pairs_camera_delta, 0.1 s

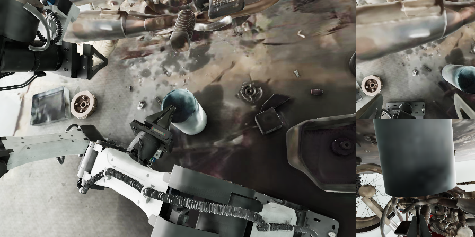R -19 -18 575, 51 -74 43, -86 -43 29, 4. L -210 -140 543, 42 -20 89, 89 26 -36, 94. Camera 712, -30 -26 -92

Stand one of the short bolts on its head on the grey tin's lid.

R: position x=+1 y=+2 z=+5 rotation rx=-0.8 ry=+0.5 rz=-0.5 grip=-4
